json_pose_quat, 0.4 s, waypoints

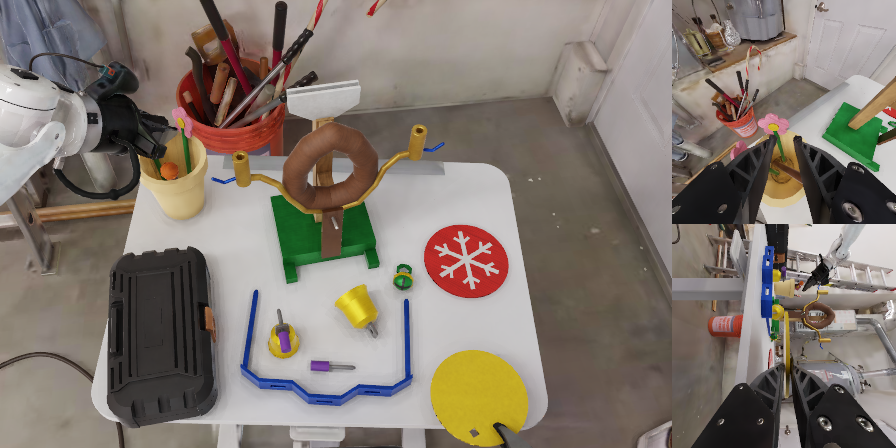R 236 -256 52, 88 47 1, -1 -1 100, 4. L 625 204 184, 57 -46 -68, -63 -78 1, 27. Camera 7 -15 868, 56 -3 -83, -1 -100 3
{"right": {"position": [0.236, -0.256, 0.052], "rotation": [0.368, 0.362, 0.602, 0.610], "gripper": 0.004}, "left": {"position": [0.625, 0.204, 0.184], "rotation": [0.136, 0.865, -0.303, 0.375], "gripper": 0.027}}

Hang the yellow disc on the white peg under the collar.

{"right": {"position": [0.290, -0.213, 0.119], "rotation": [0.191, 0.467, 0.640, 0.579], "gripper": 0.000}, "left": {"gripper": 0.028}}
